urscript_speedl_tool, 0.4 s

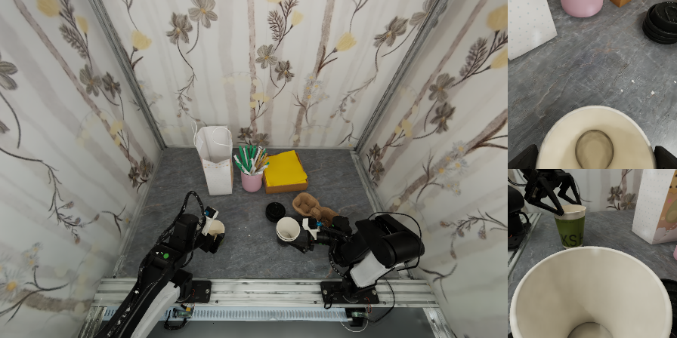R 155 790 320, -97 13 20, 20 1 98, 82. L -148 768 321, 39 69 62, 85 0 -53, 93. Camera 883, 1 78 63, 100 -1 0

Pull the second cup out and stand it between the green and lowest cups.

speedl(in_tool([0.000, 0.000, 0.000, 0.00, 0.00, 0.00]), a=5) # right
rq_move(38) # right
speedl(in_tool([0.036, 0.006, -0.042, -0.01, -0.01, 0.00]), a=5) # left
rq_move(0) # left
